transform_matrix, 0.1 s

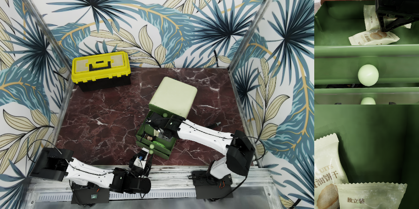R 229 -83 125, 42 -5 -90, 82 -41 40, 36. L 103 24 110, 83 -43 -36, -46 -89 -1, 43. Camera -111 -10 962, 50 -2 -86, -3 -100 1
right matrix: 0.394 0.815 0.424 0.229 0.909 -0.414 -0.049 -0.083 0.136 0.405 -0.904 0.125; gripper: 0.036
left matrix: 0.314 -0.464 0.828 0.103 -0.175 -0.886 -0.430 0.024 0.933 -0.010 -0.359 0.110; gripper: 0.043

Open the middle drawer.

right matrix: 0.393 0.813 0.430 0.232 0.912 -0.403 -0.073 -0.087 0.114 0.421 -0.900 0.121; gripper: 0.033
left matrix: 0.315 -0.458 0.831 0.104 -0.169 -0.889 -0.425 0.023 0.934 -0.006 -0.357 0.113
